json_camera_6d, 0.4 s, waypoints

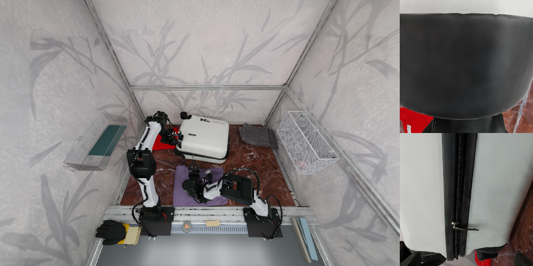R -34 216 849, 2 -71 70, 3 70 71, 82. L -191 59 891, 27 50 82, -21 86 -46, 44. Camera 892, -1 -64 -77
{"right": {"position": [-0.034, 0.216, 0.849], "rotation": [1.000, -0.007, -0.030, 0.026, 0.701, 0.713], "gripper": 0.082}, "left": {"position": [-0.191, 0.059, 0.891], "rotation": [0.941, 0.050, -0.334, -0.209, 0.863, -0.460], "gripper": 0.044}}

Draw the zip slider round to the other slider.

{"right": {"position": [-0.046, 0.178, 0.868], "rotation": [0.997, 0.034, -0.070, 0.030, 0.665, 0.746], "gripper": 0.084}, "left": {"position": [-0.191, 0.059, 0.891], "rotation": [0.941, 0.050, -0.335, -0.210, 0.863, -0.460], "gripper": 0.000}}
